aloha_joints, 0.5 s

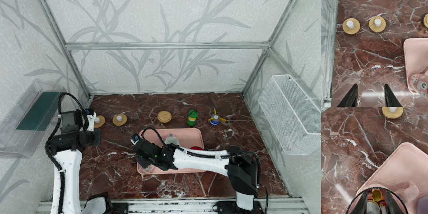R joints 69 110 83 -24 17 18, 227 144 125, 48 44 -76, 69 -72 2, 25. L joints 16 60 68 -62 8 11, 260 345 241, 57 0 -82, 0 -100 0, 40. Camera -116 57 889, 64 -1 -77, -1 -100 0
[0.272, 1.053, 1.179, -1.087, 0.134, 0.186, 0.41, 1.203, 1.926, 1.453, -0.427, 0.302, 0.320, 0.26]

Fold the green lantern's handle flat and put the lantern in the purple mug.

[0.272, 1.053, 1.179, -1.087, 0.134, 0.186, 0.42, 1.070, 1.505, 1.084, -0.332, 0.238, 0.267, 0.25]
